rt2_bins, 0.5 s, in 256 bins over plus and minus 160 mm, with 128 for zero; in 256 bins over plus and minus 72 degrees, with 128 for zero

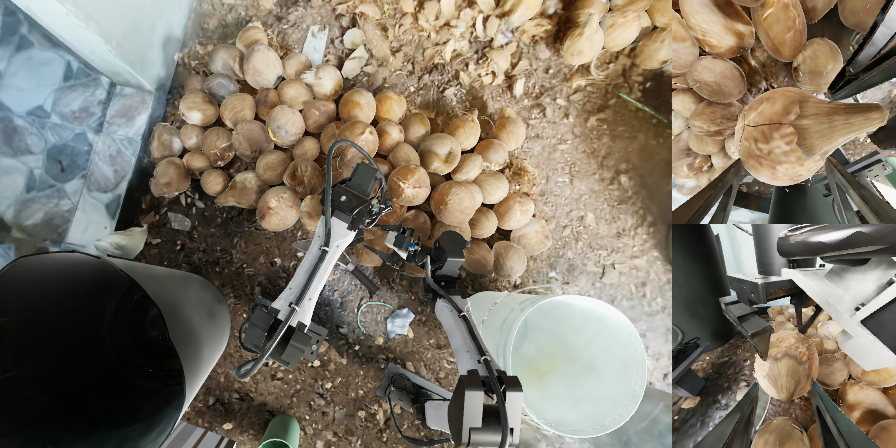R 338 117 268, -4 98 -21, 100 4 0, 52. L 335 201 268, -2 0 -100, -70 -71 1, 82. Camera 257 184 1045, 9 4 -100, 44 -90 0

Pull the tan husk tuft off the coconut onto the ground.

0 128 128 128 128 128 128 255 129 128 127 128 128 128 72
